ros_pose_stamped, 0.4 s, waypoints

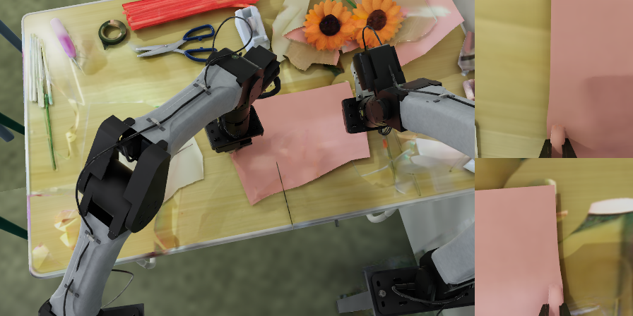R 349 -263 23, 37 -5 -93, 2 -100 6, 8. L 317 7 17, -9 6 -99, 21 -97 -8, 8. Camera -25 22 852, 36 -3 -93, -13 -99 -2
right_pose: {position: {x: 0.3491, y: -0.2627, z: 0.0230}, orientation: {x: 0.981, y: 0.015, z: 0.189, w: 0.027}}
right_gripper: {position: 0.0085}
left_pose: {position: {x: 0.3171, y: 0.0070, z: 0.0169}, orientation: {x: -0.993, y: -0.107, z: 0.042, w: 0.036}}
left_gripper: {position: 0.0084}

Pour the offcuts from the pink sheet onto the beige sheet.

right_pose: {position: {x: 0.3480, y: -0.2628, z: 0.0226}, orientation: {x: 0.982, y: 0.016, z: 0.187, w: 0.026}}
right_gripper: {position: 0.0022}
left_pose: {position: {x: 0.3181, y: 0.0056, z: 0.0218}, orientation: {x: -0.994, y: -0.102, z: 0.038, w: 0.031}}
left_gripper: {position: 0.0021}
